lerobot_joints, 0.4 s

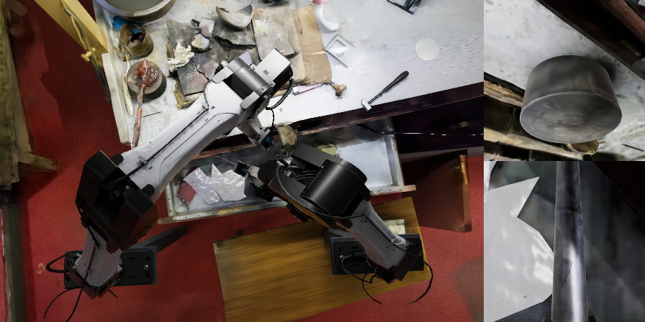R joints 50 142 32 58 -3 -13, 217 -38 -157, 35 50 -79, 88 -47 9, 22. L joints -46 131 114 -74 -20 87, 345 34 72, 23 26 -94, -73 68 1, 25. Camera 142 1 753, 12 -1 -99, -5 -100 0
{"right_j1.pos": 49.9, "right_j2.pos": 142.1, "right_j3.pos": 31.9, "right_j4.pos": 57.7, "right_j5.pos": -3.2, "right_j6.pos": -12.8, "right_grip.pos": 23, "left_j1.pos": -46.3, "left_j2.pos": 131.4, "left_j3.pos": 113.5, "left_j4.pos": -74.0, "left_j5.pos": -19.9, "left_j6.pos": 86.6, "left_grip.pos": 27}

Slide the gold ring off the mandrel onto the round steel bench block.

{"right_j1.pos": 49.9, "right_j2.pos": 146.3, "right_j3.pos": 33.4, "right_j4.pos": 60.0, "right_j5.pos": -3.5, "right_j6.pos": -12.9, "right_grip.pos": 0, "left_j1.pos": -46.1, "left_j2.pos": 131.3, "left_j3.pos": 110.4, "left_j4.pos": -70.9, "left_j5.pos": -19.8, "left_j6.pos": 86.6, "left_grip.pos": 15}
